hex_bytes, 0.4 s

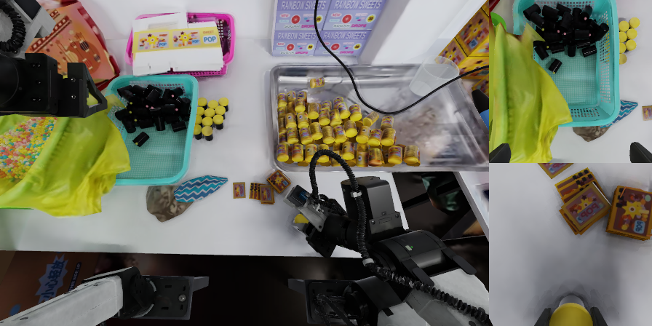R 125 516 103, -46 82 33, 59 0 81, 31. L -273 250 230, 1 88 47, 100 0 -2, 94. Camera 554, -1 90 44, 100 2 0

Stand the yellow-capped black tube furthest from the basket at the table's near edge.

8098047FD7FB80E810BBA800800800800800800000
